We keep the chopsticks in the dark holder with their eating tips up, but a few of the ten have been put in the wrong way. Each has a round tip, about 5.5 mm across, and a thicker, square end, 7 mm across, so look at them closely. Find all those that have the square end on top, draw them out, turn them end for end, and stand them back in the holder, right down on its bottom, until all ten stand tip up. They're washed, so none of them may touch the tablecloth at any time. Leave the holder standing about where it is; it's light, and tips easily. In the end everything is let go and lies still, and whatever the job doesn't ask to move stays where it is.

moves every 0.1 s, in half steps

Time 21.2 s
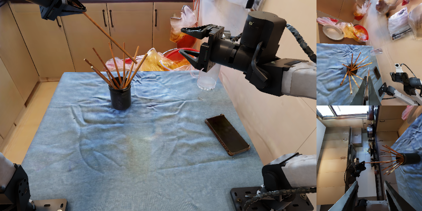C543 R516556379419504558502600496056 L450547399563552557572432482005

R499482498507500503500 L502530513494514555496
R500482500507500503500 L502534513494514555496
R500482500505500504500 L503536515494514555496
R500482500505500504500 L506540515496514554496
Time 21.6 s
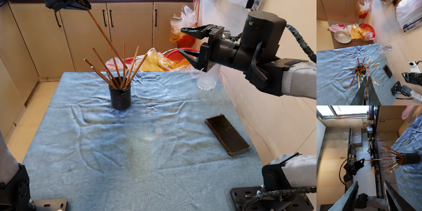C543 R516556379419504558502600496056 L452547403553565555584453475005

R500482500505500504500 L506544513495514549496
R500482500505500504500 L502542506493510539496
R500482500505500504500 L501538504494508531496
R500482500505500504500 L501532502494506523496
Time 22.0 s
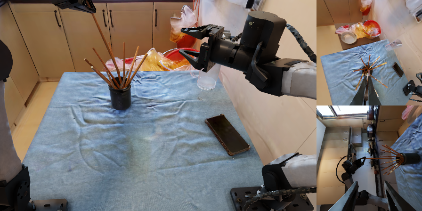C543 R516556379419504558502600496056 L454550406544572553590467470005

R500482500505500504500 L506528501495508521496
R500482500505500504500 L508524504497508517496
R500482500505500504500 L511524505495506513496
R500482500505500504500 L512524504495506511496
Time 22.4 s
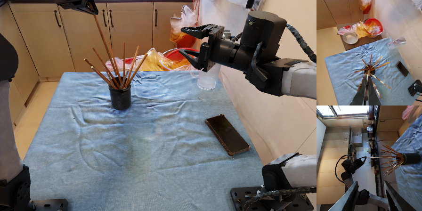C543 R516556379419504558502600497056 L455552407540575553591474467005

R500484500 L511520502496504508496
R500486500 L506520498495504506496
R500490500 L502518499493502505496
R500492500 L502516499493502505496
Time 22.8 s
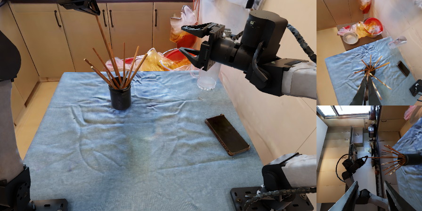C543 R516555379419502558501600498056 L456552407539575553591476466005

R500494500 L502516499493502505496
R500494500 L502516499492502503496
R500494500 L501518497492502503496
R500496500 L502518496492502503496
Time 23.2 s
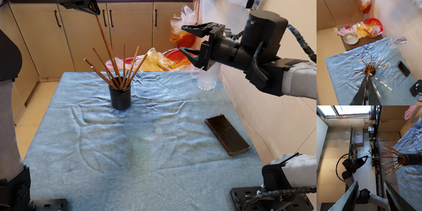C543 R516555379419502558501600498056 L456552407539575553591476466005

R500496500 L502518496492502503496
R500496500 L502518496492502503496
R500496500 L502518496492502503496
R500496500 L502518496492502503496
L502518496492502503496
L502516496494502502496
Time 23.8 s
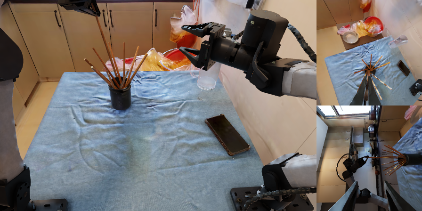C543 R516554379419502558501600498056 L456553407539577551591476467005

L501510497
hold
hold
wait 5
L502490496506496501496
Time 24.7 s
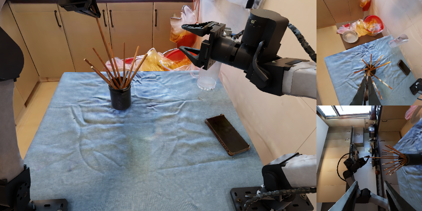C543 R516554379419501558500600499056 L456554407539577550591476466005

L505476497513494501496
L508478494517494500496
L513468494525494497496
L511478498524494496496
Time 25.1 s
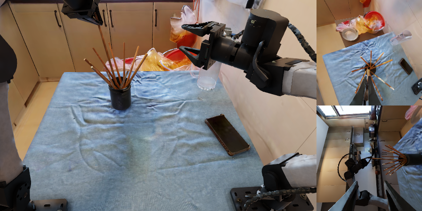C543 R516554379419501558500600499056 L458559404537579549592478467005

L511490505523494494496
L511508512520494494496
L510520510518494495496
L511518509518494495496
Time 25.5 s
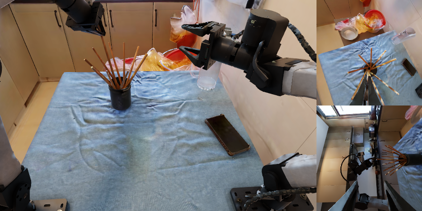C543 R516554379419501558500600499056 L459567403537578550592478467005

L513512508518496495496
L513510508518496495496
L513510508518496495496
L508496509517496496496
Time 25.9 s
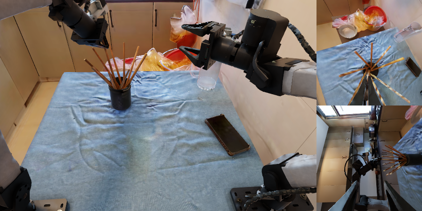C543 R516554379419501558500600499056 L461577401537578550592479466005

L507490510515496494496
L506486508515494494496
L505492504513494494496
L505484504511496495496
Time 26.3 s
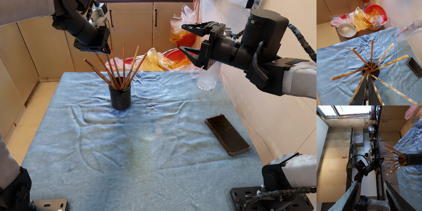C543 R516554379419501558501600498056 L462581401537578551592478467005

L503478505512496497496
L502478503509496496496
L502484499508496497496
L502484499508496497496
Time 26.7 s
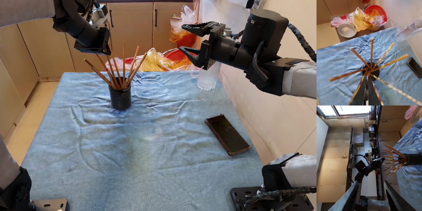C543 R516554379419501558501600498056 L462581401537577551592479466005

L501488504504498499496
L501494509503500501496
L501494512
L501494512
L501494512
L502494511
L502494511
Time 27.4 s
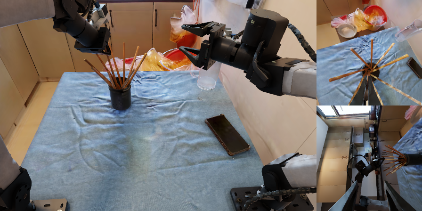C543 R516554379419501558501600498056 L462581401537577552592479466005

L501494509
L500494507
L500494507
L499494506
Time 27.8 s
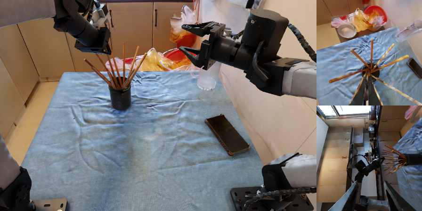C543 R516554379419501558501600498056 L462581401537577552592479466005

L501494504
L499494503
L499494503
L499494503
L499494503
L499494503
L499494503
L499496503
L498496501
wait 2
L500498500500500500516
L500498500500500500516
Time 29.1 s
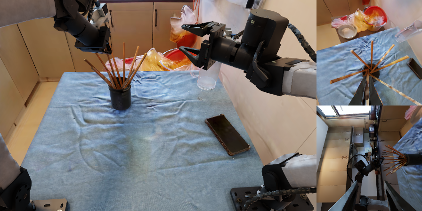C543 R516554379419501558501600498056 L462581402537577552592479466013

L500496500500500500513
hold
hold
hold
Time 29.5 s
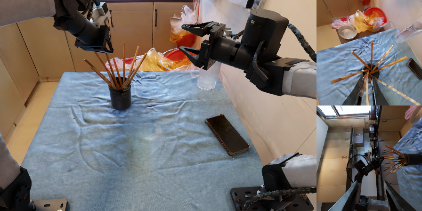C543 R516554379419501558501600498056 L462580402537577553592479466020

L493498497
L488494496494500499500
L483460492501496497500
L482430488507492495500
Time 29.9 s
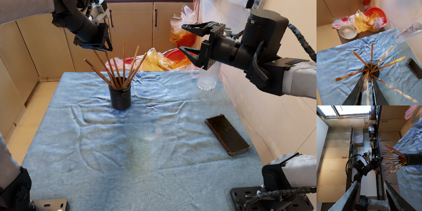C543 R516554379419501558501600498056 L462578402536577553592479466020

L489434483514488493505
L495442479522486493505
L490454468529480490506
L484466465534474486500
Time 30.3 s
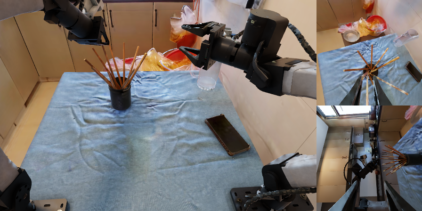C543 R516554379419501558501600498056 L460572398535572561593480470026

L479478459538470484500
L475476456542466483500
L472478452544464482500
L469476451545464481500
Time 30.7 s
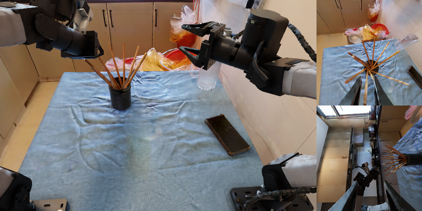C543 R516554379419501558501600498056 L456575387529561574596480480027

L469480451544464482500
L471482457540468485500
L476482465534472486500
L479484473528476488500
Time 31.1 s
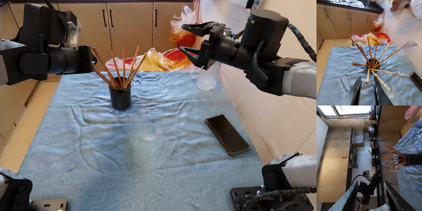C543 R516554379419501558501600498056 L453575379521548585597479488027

L483486478524480489500
L485492479519484489500
L486494480516486491500
L490494485513490491500
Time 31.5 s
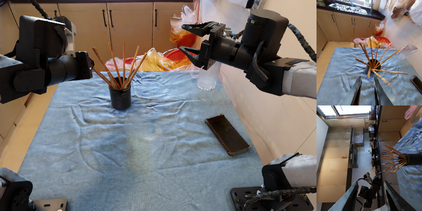C543 R516554379419501558501600498056 L452576375517542589597478492027

L492496488512492492500
L494500487508494494500
L499504484508498494500
L500502483505498494500
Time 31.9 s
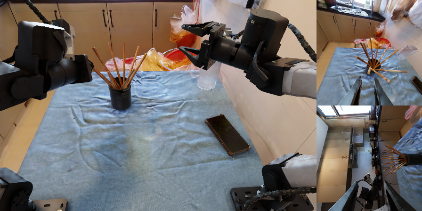C543 R516554379419501558501600498056 L452576373517540590597477492027

L498500489505498494500
L498498494505498494500
L495500496504496495500
L495500496504496495500
L495500496504496495500
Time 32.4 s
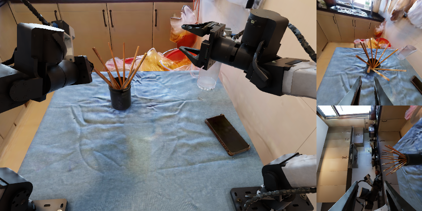C543 R516554379419501558501600498056 L452576373517540590597477492027

L497500495504498495500
L497500495504498495500
L498498497504498495500
L499498498504498495500
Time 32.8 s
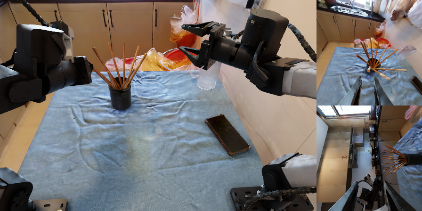C543 R516554379419501558501600498056 L452576373517540590597477492027

L499498498505498497500
L496506505497494492500
L493514512489490491500
L500518522484490484500
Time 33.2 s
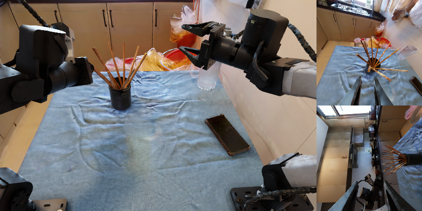C543 R516554379419501558501600498056 L452578373516541590597475494027

L509516528484490480500
L512520535490492482500
L515528540497496485500
L513530537500500490500
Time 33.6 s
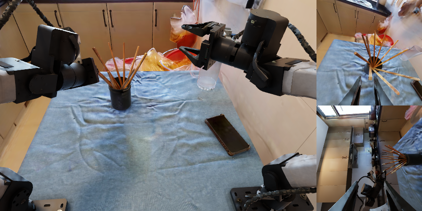C543 R516554379419501558501600498056 L454584379514548586596471501027

L512524535504500495500
L507518522502502496500
L503518512
L501510504501502497472
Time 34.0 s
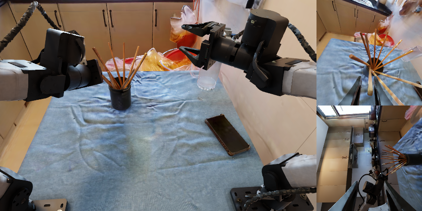C543 R516554379419501558501600498056 L455587382514549586595470501019

L499506503502502499472
L501506502502502499490
L498508501500500500494
L498508501500500500494
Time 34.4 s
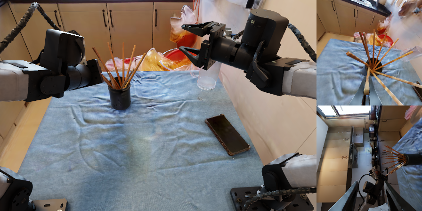C543 R516554379419501558501600498056 L455587382515548586595469500006

L498508501500500500494
L495484496502500499494
L492460491504500499494
L487454485
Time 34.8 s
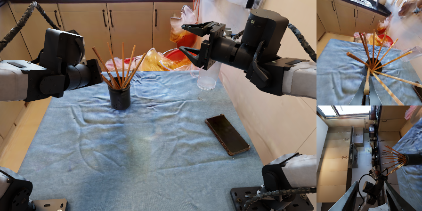C543 R516554379419501558501600498056 L455586382515548587595469500006

L483448478500500500494
L478444471
L477444467497500502494
L485438457496498501494
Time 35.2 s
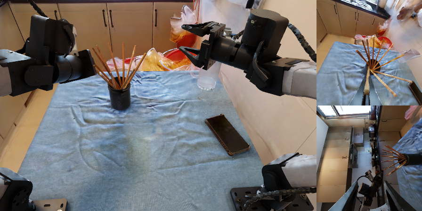C543 R516554379419501558501600498056 L452578378515547587595469501006

L493434451496496498494
L498428451497498495494
L499426452497500492494
L492426460496504481494
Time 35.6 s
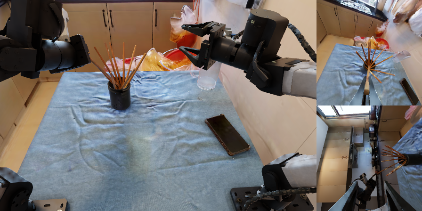C543 R516554379419501558501600498056 L453565373516545588594466500006

L487428467495506472494
L492436474496510459494
L494438480498512451494
L501448484498516448494
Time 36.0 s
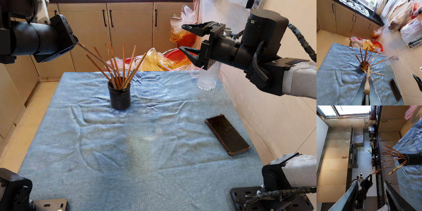C543 R516554379419501558501600498056 L449556371524542588586450500006

L508452487499518445495
L513454491500518444494
L515454494502518443495
L516454499504518442494
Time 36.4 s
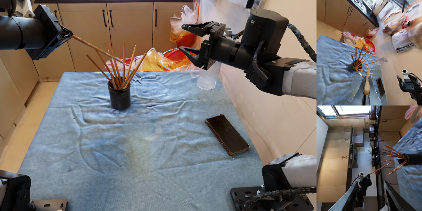C543 R516554379419501558501600498056 L447552371536536586571430500006

L516460501504518442494
L518472502504520442494
L518478502502520443495
L519480504503520444495
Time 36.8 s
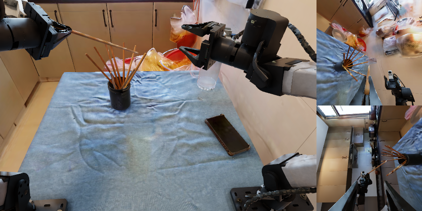C543 R516554379419501558501600498056 L446551373546528584553415499006

L518476505503520444495
L519480506503520444495
L516482506502520446495
L516484506500520447495
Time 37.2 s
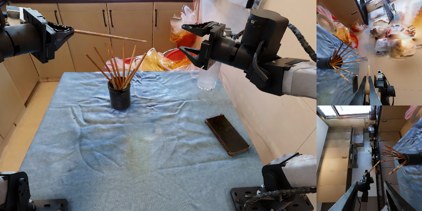C543 R516554379419501558501600498056 L447552376557515581526403500006

L513484505501518448495
R488496503503492501500 L511488502501516456495
R475490505504484502500 L509490499501514463495
R455490526504474502500 L506490498501510473495
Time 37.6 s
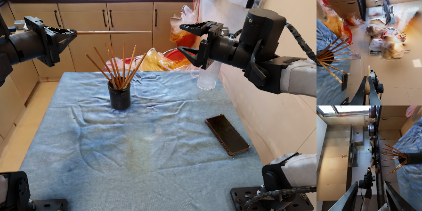C543 R514554379417502556501600498056 L448554378562507578507400503006

R443488544504468502500 L503494498500508483495
R434490552504474502500 L504494495502506489495
R433492548504480502500 L503496493503506493495
R455490526504486502500 L503496493502504496495
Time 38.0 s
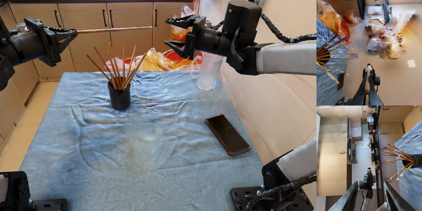C543 R505555389411503546501600497056 L448554378563503577500400504006

R451490514504494502500 L503496493
R450492505 L503496493
R451496507 L503496493
R460502513 L503496493
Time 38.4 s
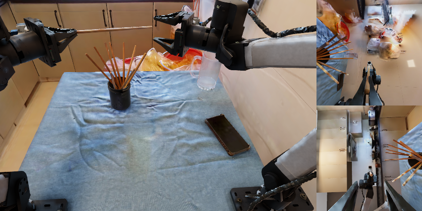C543 R497553389409502542501600498056 L448554378563503577500400504006

R469504514 L503496493
R469502511 L504496495
R471500510 L502496496
R476500511 L502498496
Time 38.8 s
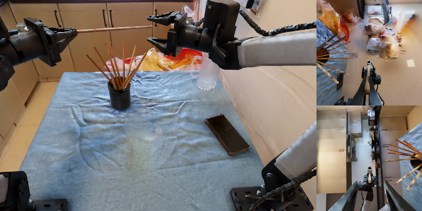C543 R493554390409502542501600498056 L448553378564502577499400504006

R483500511 L502498496
R483502507501502502500 L501500497
R482502505
R476502504500498500500
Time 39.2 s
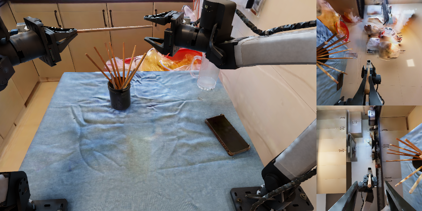C543 R491553390409502542501600498056 L448553378564502577499400503006

R481502504
R487502506
R492508506
R493510505
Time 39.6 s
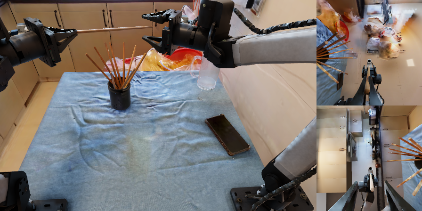C543 R490553390409501541501600499056 L448553378564502576499400503006

R493510505
R493510505
R493510505
R493510505
R493508505
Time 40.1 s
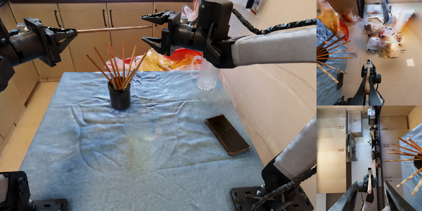C543 R489554390409502541501600498056 L448553378565502576499400503006

R495502503
R498496501
R499494503
R501496502
R500496500
R500496500
R500496500
R500496500
R500496500
R501496502
R500496500
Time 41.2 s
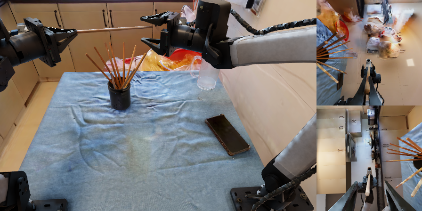C543 R489554391409502542501600498056 L448553378565502576499400503006

hold
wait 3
R500498500503500501460
R500498500503500501460
R500498500500500500462
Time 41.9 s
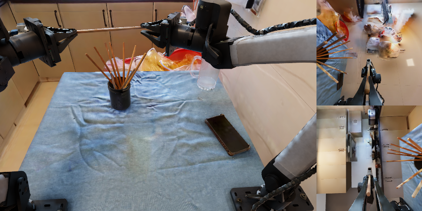C543 R489554391409501542501600499011 L448553378565502576499400503006

R500500500500500500483
R500504500499500498495
R500506500
R500504500
R500504500
R500506500
R500506500
R500504500
R500504500
R500506500
R500506500
R500506500
R500506500
R500506500
R500504500
R500504500
R500504500
R500504500
R500504500
R500504500
R500504500
R500504500
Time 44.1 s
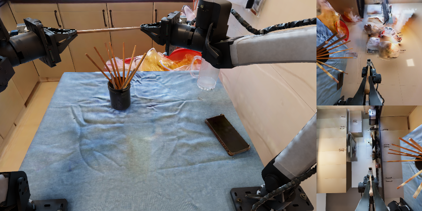C543 R489553391409501542501600499005 L448553378565502576499400503006

R500504500
R500504500
R500504500
R500506500
R500504500
R500504500
R500504500
R500504500
R500504500 L500498500501500502525
R500504500 L502498499501500502525
L502498499501500502518
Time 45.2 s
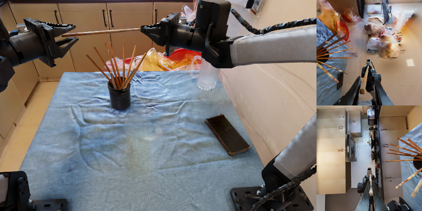C543 R489554391409503542502600498005 L448553378565502576499400503029

hold
R500494500
R500494500
R500494500 L494502485500508500526
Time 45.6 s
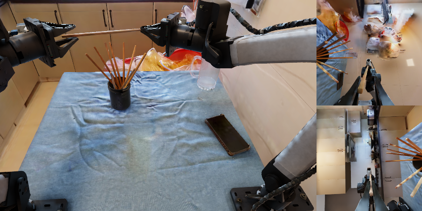C543 R489555391409503542502600497005 L448553377564502576499400503030

R500494500 L490504471498514501526
R500500500505500497497 L468504454498516501514
R499506498506500491497 L454508444497518499500
R499510498505500489497 L461516449494516499500
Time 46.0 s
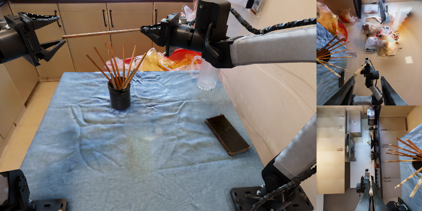C543 R489555391409503542504600499005 L440549372565499576500400498055

R498510497506498481497 L458524456492514498500
R495510496510498476497 L450530462488512496500
R495506496512498475497 L447532468488508496500
R494504492516496467497 L448530480488502493500
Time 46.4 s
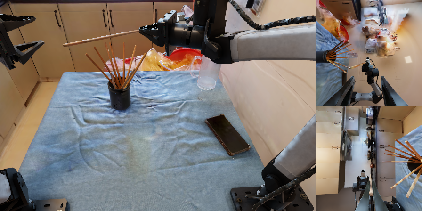C543 R487555390409510541513599505005 L429549368564499577501400497055

R493504490519496458497 L454530490488500493500
R489496488523496453497 L471528496488500493500
R491494487525496449497 L486524497491502494500
R492504488524496447497 L501520497492506496500
